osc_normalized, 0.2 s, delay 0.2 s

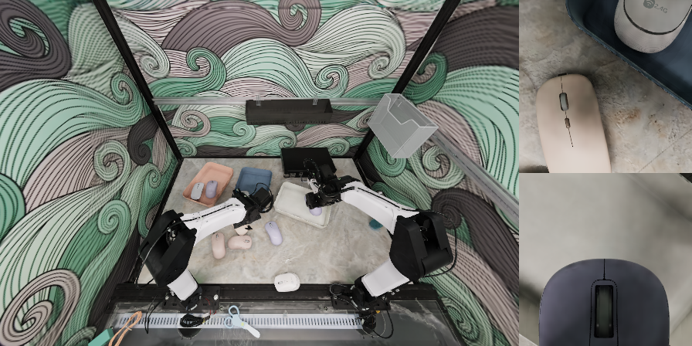R 343 -190 110, 28 8 -96, 22 -98 -2, 58. L 284 129 91, 37 19 -91, 41 -91 -2, 72. Camera -60 56 796, 65 0 -76, 0 -100 0

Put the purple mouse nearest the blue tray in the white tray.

[0.023, -0.020, -0.012, -0.002, -0.002, -0.055, -0.06, -0.032, -0.004, -0.004, 0.003, -0.003, 0.024, -0.49]
